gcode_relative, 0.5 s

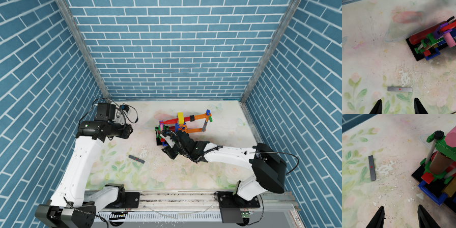R 236 68 143, 40 65 -65, 79 -60 -11, 42. L 269 256 272, 54 -20 -82, -30 -95 4, 39. Camera -123 35 861, 64 0 -77, 0 -100 -1

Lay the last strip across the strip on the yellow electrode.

T1 G91 G1 X-22.9 Y53.3 Z-39.5 A4.0 B-7.2 C7.6 S41.5
T2 G91 G1 X3.5 Y47.0 Z-9.0 A1.0 B-1.5 C5.0 S40.2
